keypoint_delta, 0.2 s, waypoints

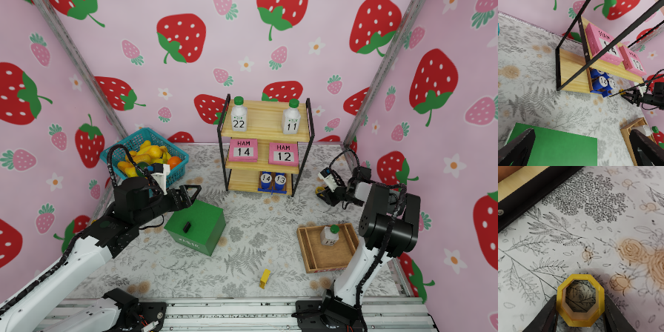R 317 777 488, -41 74 53, 79 0 61, 40. L -197 564 363, 53 44 72, 79 -57 -23, 91. Camera 791, 0 77 63, 100 0 0

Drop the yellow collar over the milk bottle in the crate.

R500498500531500523469500474 L500500500500500500500500500
